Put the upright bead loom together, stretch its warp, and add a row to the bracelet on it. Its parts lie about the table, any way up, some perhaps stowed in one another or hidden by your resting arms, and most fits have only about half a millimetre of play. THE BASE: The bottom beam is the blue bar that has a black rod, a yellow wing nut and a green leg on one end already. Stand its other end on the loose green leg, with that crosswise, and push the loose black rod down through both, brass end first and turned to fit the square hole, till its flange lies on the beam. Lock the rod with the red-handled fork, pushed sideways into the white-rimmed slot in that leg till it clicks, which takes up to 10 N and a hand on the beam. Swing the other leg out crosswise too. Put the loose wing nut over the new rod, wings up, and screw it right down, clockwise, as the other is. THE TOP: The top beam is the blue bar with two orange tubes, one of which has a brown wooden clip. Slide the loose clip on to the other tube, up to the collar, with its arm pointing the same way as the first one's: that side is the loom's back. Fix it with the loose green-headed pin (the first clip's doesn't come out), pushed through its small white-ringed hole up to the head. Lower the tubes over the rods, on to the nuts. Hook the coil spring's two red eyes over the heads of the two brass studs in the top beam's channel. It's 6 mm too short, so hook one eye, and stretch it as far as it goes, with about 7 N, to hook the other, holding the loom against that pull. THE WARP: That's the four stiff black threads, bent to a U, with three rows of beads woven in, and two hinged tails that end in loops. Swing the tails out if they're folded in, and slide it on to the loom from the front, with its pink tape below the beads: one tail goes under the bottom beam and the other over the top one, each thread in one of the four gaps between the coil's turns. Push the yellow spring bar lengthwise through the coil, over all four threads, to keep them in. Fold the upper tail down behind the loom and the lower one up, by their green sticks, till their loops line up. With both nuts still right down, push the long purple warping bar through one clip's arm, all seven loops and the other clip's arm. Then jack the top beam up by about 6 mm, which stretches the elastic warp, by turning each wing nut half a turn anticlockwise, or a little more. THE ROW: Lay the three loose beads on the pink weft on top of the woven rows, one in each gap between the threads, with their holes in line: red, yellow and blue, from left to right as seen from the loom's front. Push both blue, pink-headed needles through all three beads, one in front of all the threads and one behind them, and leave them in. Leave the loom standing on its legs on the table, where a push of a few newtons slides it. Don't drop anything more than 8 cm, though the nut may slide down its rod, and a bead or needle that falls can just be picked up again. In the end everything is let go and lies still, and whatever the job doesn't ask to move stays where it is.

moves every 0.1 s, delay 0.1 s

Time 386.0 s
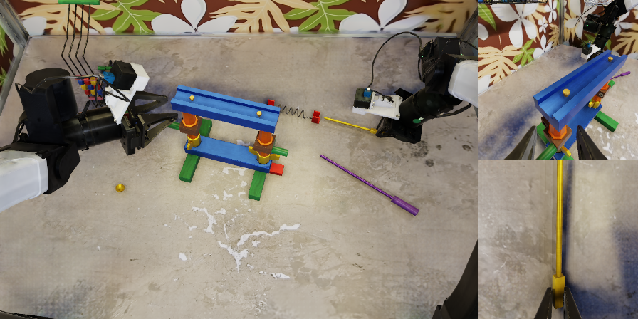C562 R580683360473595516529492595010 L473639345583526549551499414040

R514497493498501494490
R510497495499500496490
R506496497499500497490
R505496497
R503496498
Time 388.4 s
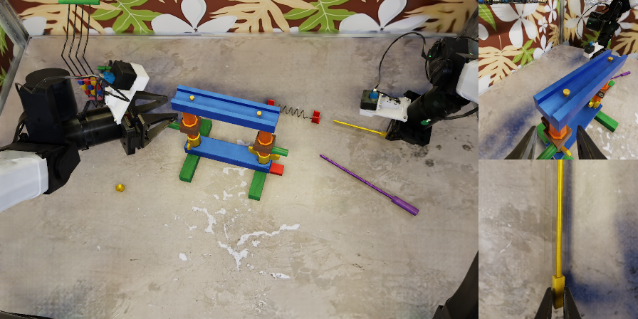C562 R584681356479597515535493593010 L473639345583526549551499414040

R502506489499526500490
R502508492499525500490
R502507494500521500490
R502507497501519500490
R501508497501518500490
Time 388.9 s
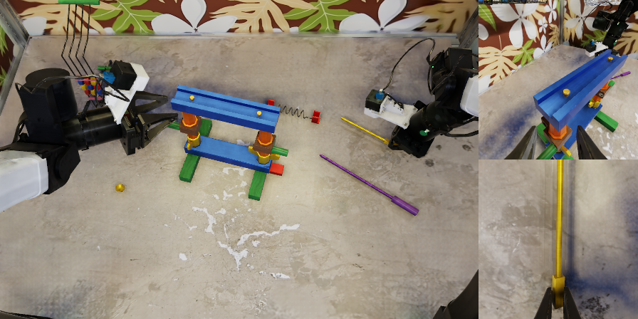C562 R585680351483597518559495581010 L473639345583526549551499414040

R501510496501518500490
R500509497501514499490
R499507500501510499490
R499505503501506499490
R498504503501503499490
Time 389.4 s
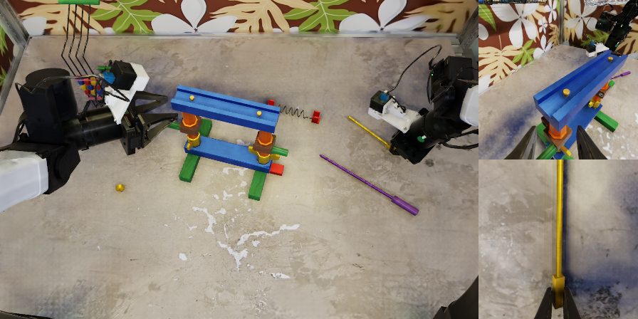C562 R586682349486597521571495570010 L473639345583526549551499414040

R497505502
R497505502
R497505501
R499504499
R500504499
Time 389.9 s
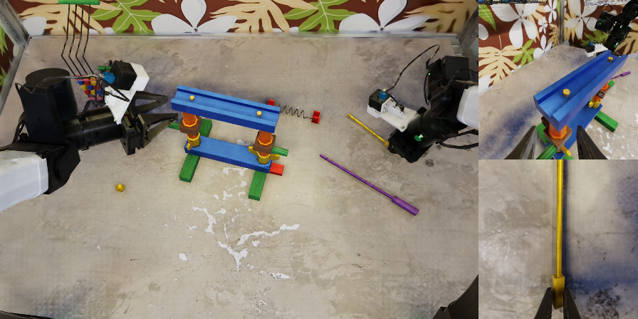C562 R585682350488597522573494568010 L473639345583526549551499414040

R500503499
R500502499
R500502499
R500502499
R500502499
R500502499
R500502499
R500502499
R500502499
R500502499
R500502499
R500502499
R500502499
R500502499
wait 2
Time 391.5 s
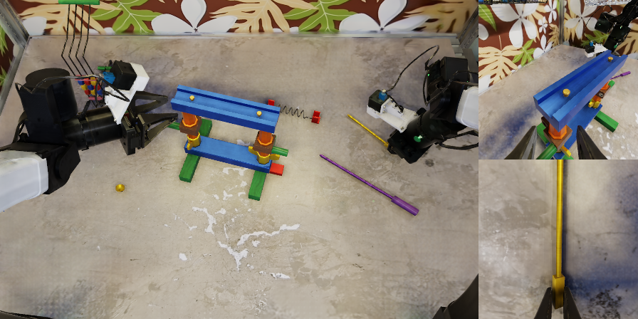C562 R585683350488597522573493568010 L473639345583526549551499414040

hold
R500501499500500500528
R500501499500500500528
R500501499500500501522
R499501498
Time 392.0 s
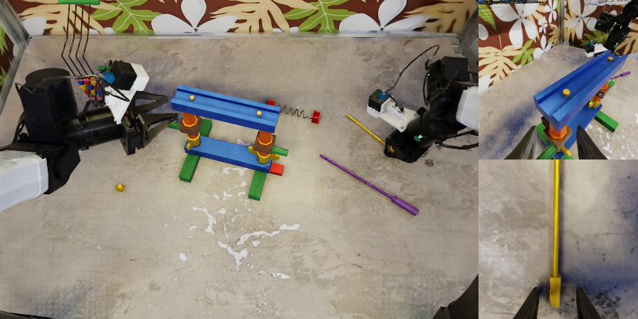C562 R585683350488597523573493568037 L473639345583526549551499414040

R499501498
R499501498
R500501498
R499501498
R499501498
R498501498
R499501498
R499501498
R499501498
hold
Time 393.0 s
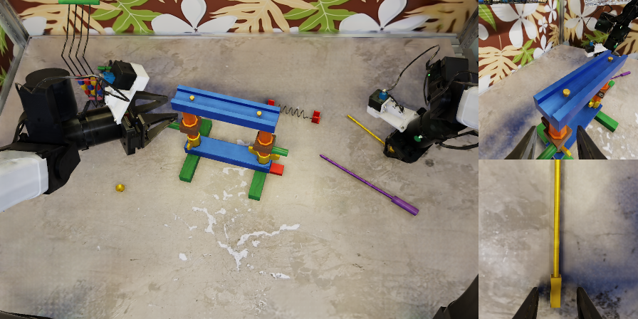C562 R585683350487597523573494568037 L473639345583526549551499414040

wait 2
R501496498
R502491497
R503486497
R502481496
R503476497
R504471500503500499500
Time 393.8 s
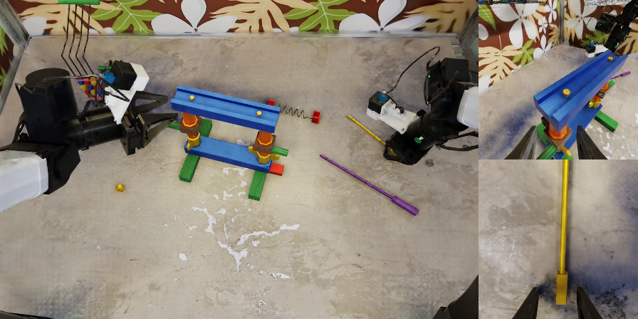C562 R585683348486597519572497569037 L473639345583526549551499414040

R505467504505500499500
R506463508507501499500
R494462519510496504496
R481462530513491510500
R471461538515487514500
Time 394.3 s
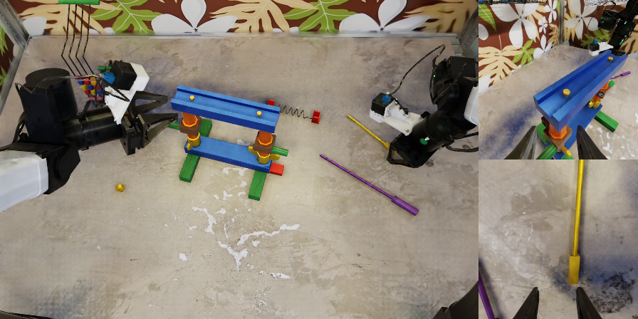C562 R584678345483597516571501570035 L473639345583526549551499414040

R466462540515485517500
R462468536514484518500
R459474532512483519500
R458479529512483519500
R459480530514483519500
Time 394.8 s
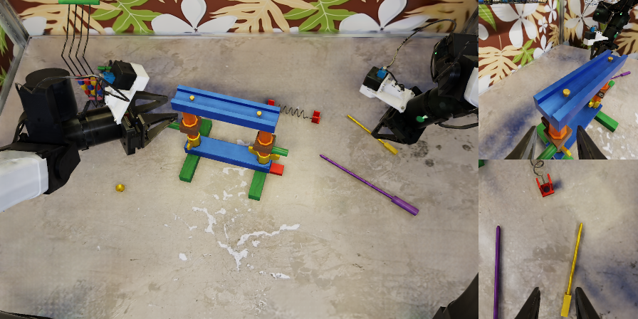C562 R573670355461589523559505581034 L473639345583526549551499414040

R459483529515483519500
R460484530516483520500
R463486530517485518500
R467487528517487516500
R472486525515489514500
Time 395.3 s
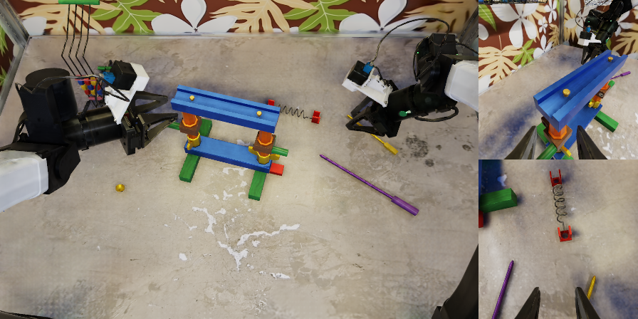C562 R560672361438576520542510590034 L473639345583526549551499414040

R477486523514491511500
R481487522513493509500
R484487519512495507500
R485488519511496506500
R487489518510496505500
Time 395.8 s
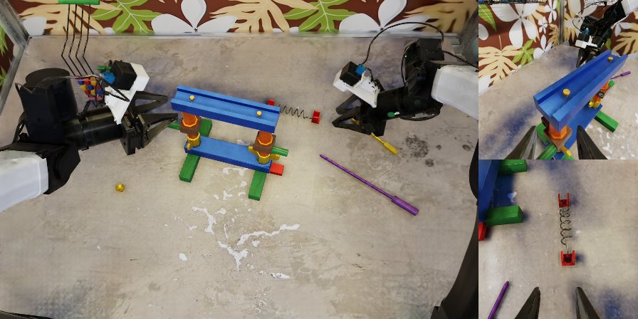C562 R554673364429567520533507594034 L473639345583526549551499414040

R487491516509496505500
R487492516509496504500
R490489516509497503500
R492487515508498503500
R494485515508498502500
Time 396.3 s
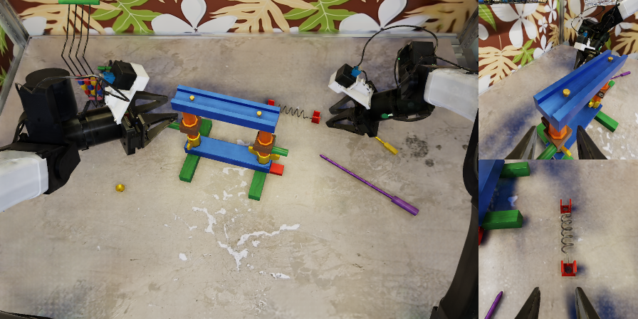C562 R551675365426564520530506595034 L473639345583526549551499414040

R495486514507499502500
R495486514507499502500
R495487513507499502500
R496488512506499501500
R497492507504499501500
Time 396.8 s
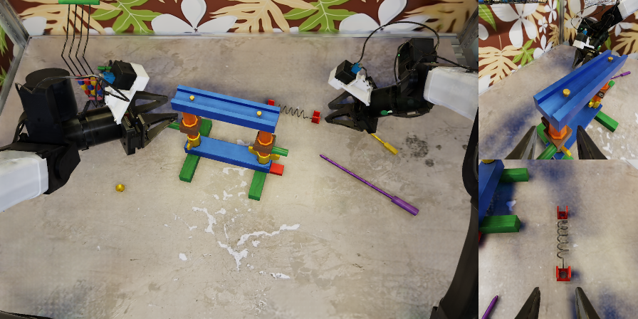C562 R550673367425562522529502596034 L473639345583526549551499414040

R498496504
hold
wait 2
R499503500
R497505501
R496506501
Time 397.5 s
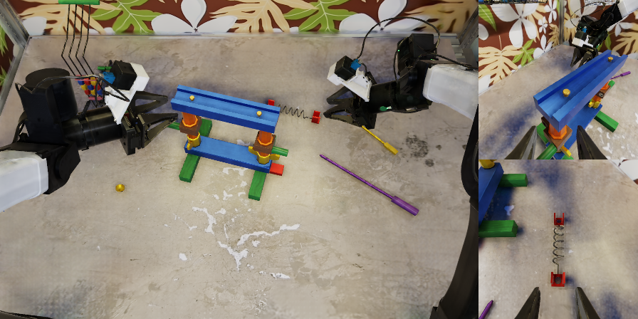C562 R549671369424561523529500596034 L473639345583526549551499414040

R495507501
R496508501
R497508501
R497510500
R497511500
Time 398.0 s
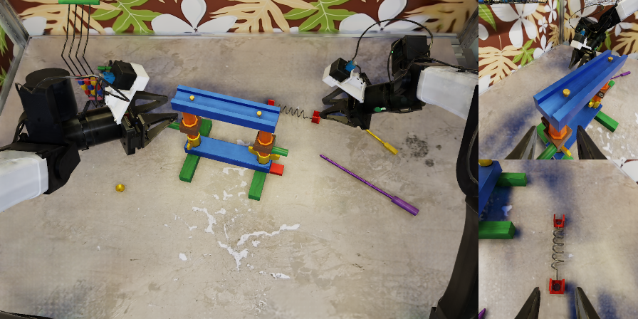C562 R547673369424560523528499596034 L473639345583526549551499414040

R497510499498502500500
R496511499497502500500
R496512498497502499500
R497513497497502499500
R497514497497501499500
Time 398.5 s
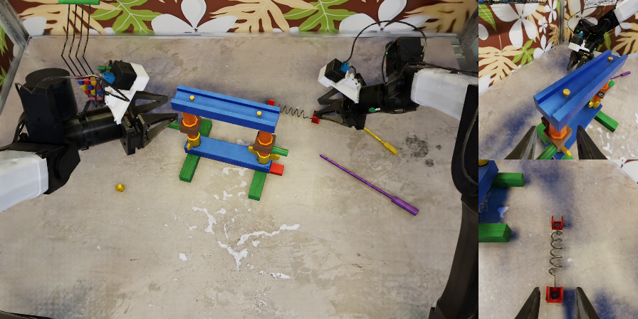C562 R545675371423560523528498596034 L473639345583526549551499414040

R498515498497502499500
R499515498497502499500
R498514498497502499500
R498514498498502498500
R498514497498501498500
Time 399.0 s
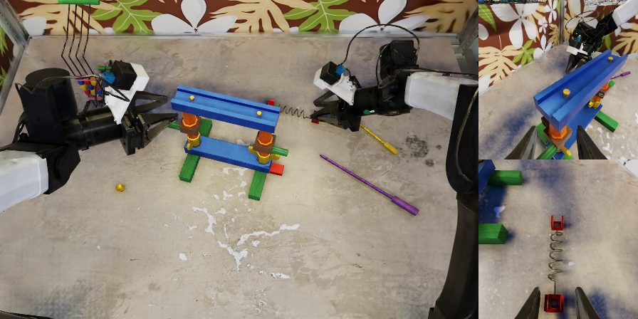C562 R543677371423559523528499596034 L473639345583526549551499414040

R499513497498501498500
R501512496497502498500
R503510496497502498500
R503508496497502498500
R503508496497502498500
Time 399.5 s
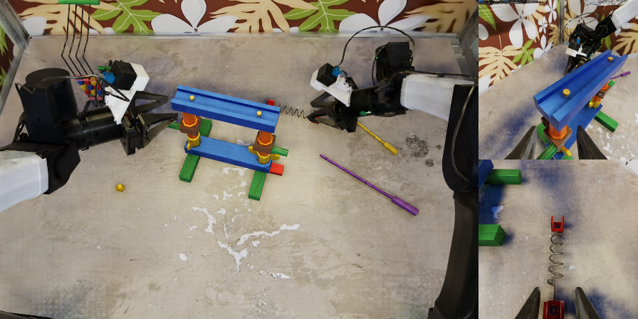C562 R542679372423559523528499596034 L473639345583526549551499414040

R503508496497502498500
R503508496498502498500
R503506498
R503503500
R502500502
R501499501
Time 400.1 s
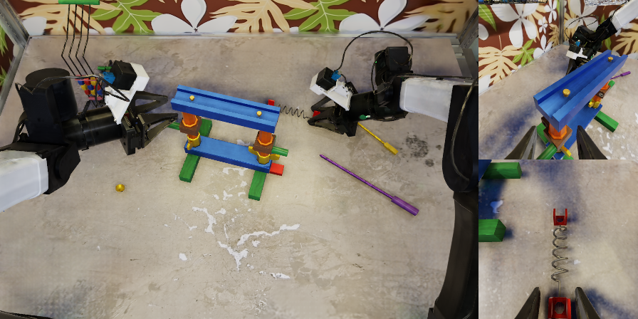C562 R543681370424561523529501596034 L473639345583526549551499414040

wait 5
R500498500
R500498501
R500498501
R500498501
R500498501
R500498501
R500498501
R500498501
R500498501
R500498501500500500466
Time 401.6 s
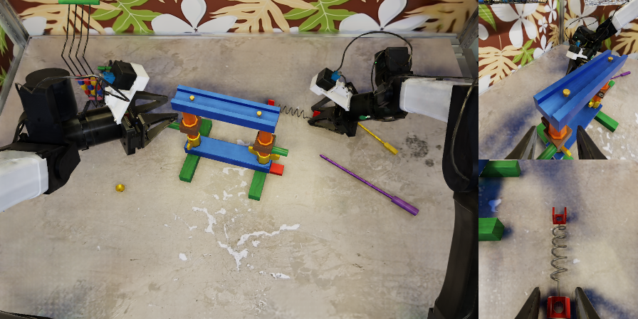C562 R543681370424561523529501596034 L473639345583526549551499414040

R500498501500500500466
R500498500500500500482
R500498501500500500482
R500498501500500500482
R500498501
R500498501
R500498501
R500498501
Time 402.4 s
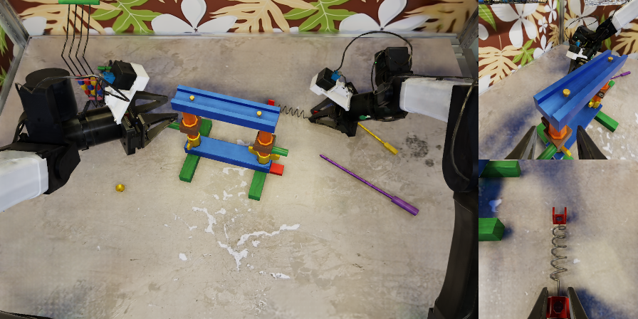C562 R543681370424561523529501596018 L473639345583526549551499414040

hold
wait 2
R500479501
R500459501
R499438501
R497425500
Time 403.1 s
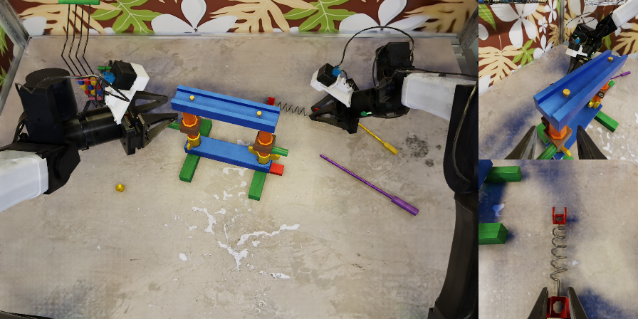C562 R543676371424561522529502596018 L473639345583526549551499414040

R490424495500499499490
R484432488497499499490
R472443480494499498490
R465450475493499497490
R460451472493500496490
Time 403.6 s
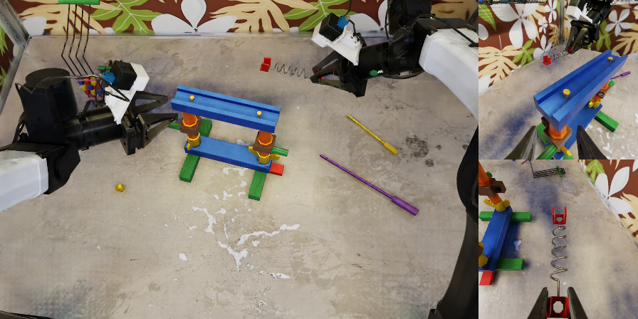C562 R537647371424561524528497596019 L473639345583526549551499414040

R459449472495500496490
R461448469496501496490
R464449468496502496490
R468450465496503496490
R470451463497503497490
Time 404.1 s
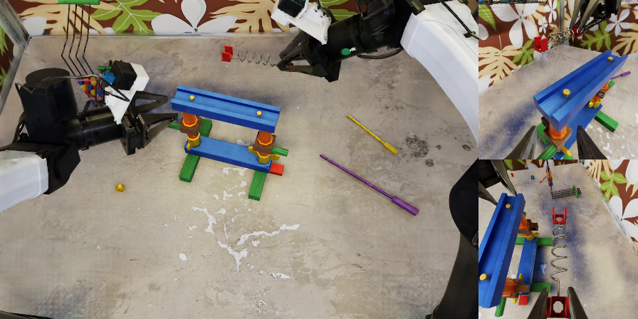C562 R519626360426564519524499597019 L473639345583526549551499414040

R473456461497503497490
R476460461498504498490
R481477467498504498490
R486491473498504498490
R492515484498504498490
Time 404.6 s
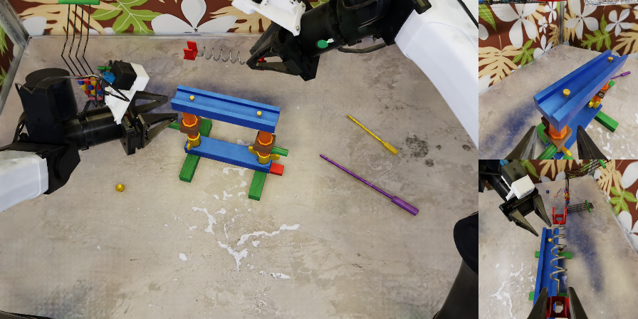C562 R507610345427566518524500597019 L473639345583526549551499414040

R496532493499503498490
R497535501501503499490
R497527506504502501490
R496515507506501502490
R496507506507501503490
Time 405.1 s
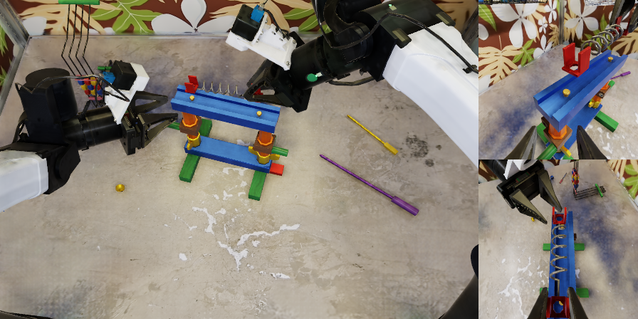C562 R507623340430570515527506596019 L473639345583526549551499414040

R496504506507501503490
R496505504506501502490
R496505504505500502490
R497505503505500502490
R497505503505500501490
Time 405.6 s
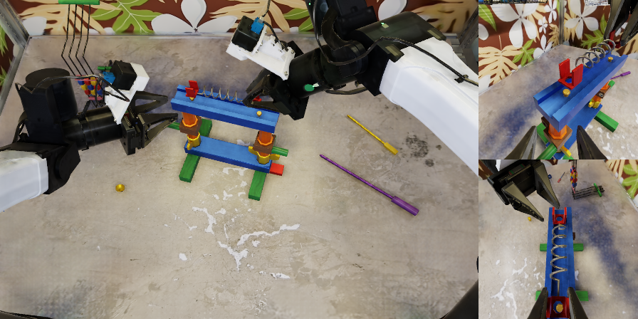C562 R506627340429569517527504596019 L473639345583526549551499414040

R498506502504500501490
R498503503504500501490
R498501502504500501490
R498499502504500501490
R498498502504500501490
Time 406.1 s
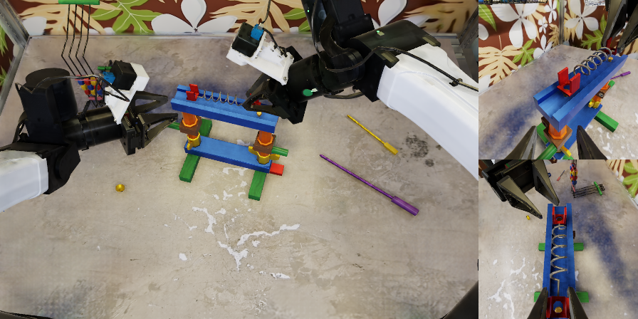C562 R506629340429568517527504596019 L473639345583526549551499414040

R498498501504500501490
R498498501504500501490
R498498501503500501490
R498498501
hold
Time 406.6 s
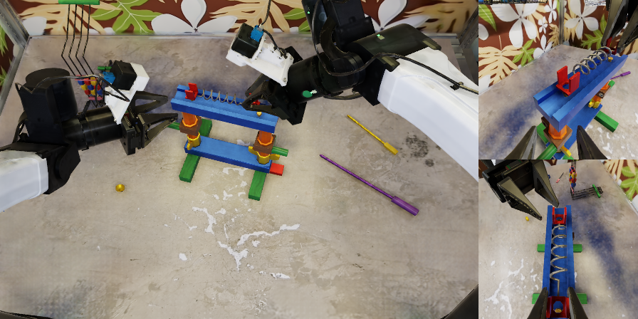C562 R506629341429567519527501596019 L473639345583526549551499414040

hold
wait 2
L501502501
L504504502
L504505502
L506506504
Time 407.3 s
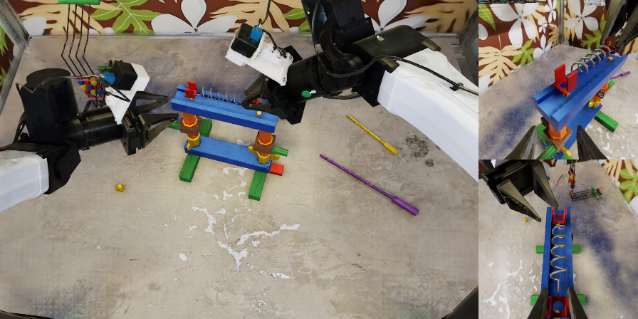C562 R506628341428567520527500596019 L473639345584526548550499414040

L505506505
L505505505
L505505505
L505504506
L504504505
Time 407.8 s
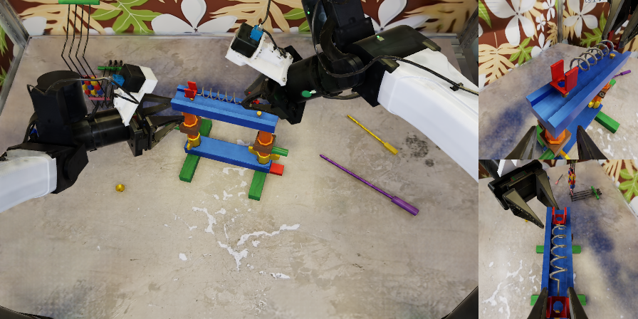C562 R506628341428567520527500596019 L476642346584527547550499413040

L505504506
L505504506
L505504506
L505504506
L505503507
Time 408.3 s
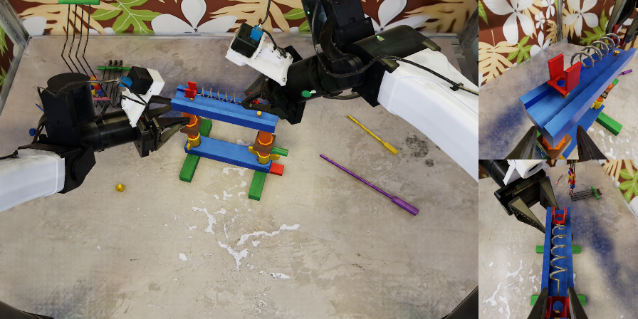C562 R506628341428567520527500596019 L478644347584527547550498413040

L504502506
L505503507
L505502507
L505502507
L503500507
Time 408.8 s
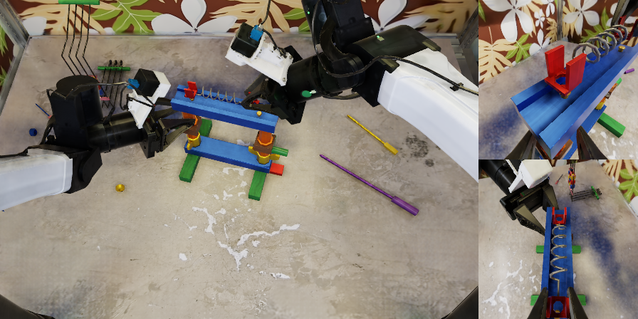C562 R506628341428567520527500596019 L479647348584528547550498413040

L501497506
L501496506
L501495505
L501496505
L501497504
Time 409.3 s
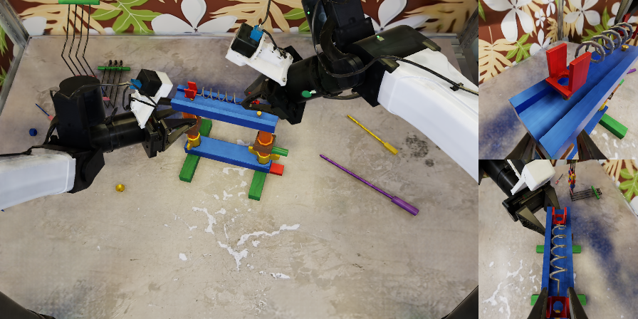C562 R506629341428567520527501596019 L480647348584527548550498413040

L500499502
hold
hold
hold
L500500500500501500460
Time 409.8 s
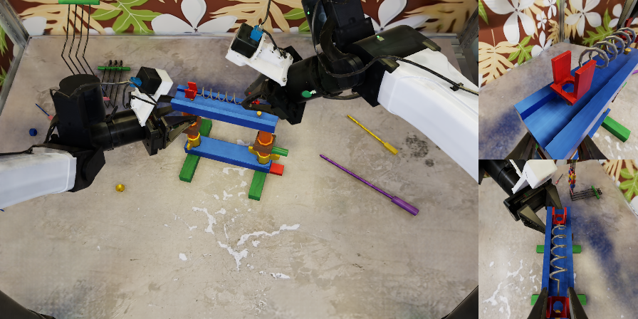C562 R506629341428567520527501596019 L480646349583526549551499414040

L500500500500501500460
L500501500500501500479
L500500499500501500479
L500500499500501500479
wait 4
R500501500
R500502500
R500503500
hold
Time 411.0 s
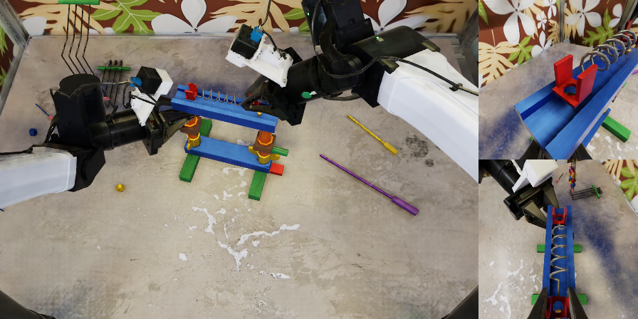C562 R506629340429567519527501596019 L480646349583526549551500414022

hold
R499499502
R499498502
R499498502
R499499502
R499499502
hold
